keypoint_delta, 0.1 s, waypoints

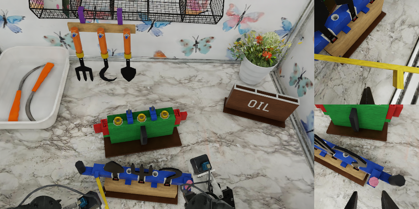R 117 557 164, -27 72 64, 93 3 36, 35. L -121 599 105, 55 76 35, 52 1 -85, 0. Camera 698, 5 80 60, 100 -6 0

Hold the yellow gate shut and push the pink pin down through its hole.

R505505499501499505511497507 L506504499512492494514493495
